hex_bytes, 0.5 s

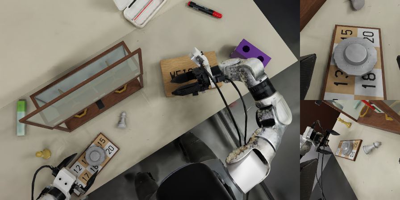R 74 807 184, -95 21 -24, 3 82 58, 78. L -195 885 -38, 52 51 69, 80 -2 -59, 79. Camera 952, 0 98 18, 100 0 0

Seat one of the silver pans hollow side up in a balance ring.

8008008008008008000717FF80B8047FF7FC800096
